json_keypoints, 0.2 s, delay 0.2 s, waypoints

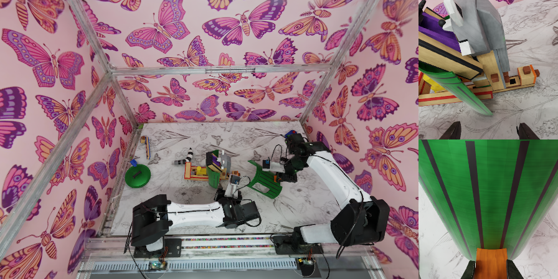R 251 -243 151, 6 22 -97, 98 -21 1, 28. L 212 2 145, 89 3 -46, -10 -96 -25, 54. Camera -105 73 888, 62 0 -78, -2 -100 -1
{"right": {"points": [243.9, -269.9, 267.8, 227.5, -238.0, 150.8, 274.3, -248.1, 151.2]}, "left": {"points": [105.8, -1.5, 200.7, 208.6, -33.9, 136.1, 215.9, 37.9, 154.6]}}

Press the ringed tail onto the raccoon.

{"right": {"points": [285.3, -258.9, 247.2, 280.4, -183.8, 153.2, 300.3, -185.8, 152.7]}, "left": {"points": [105.9, -2.4, 200.4, 208.5, -34.5, 135.3, 215.7, 37.5, 154.0]}}
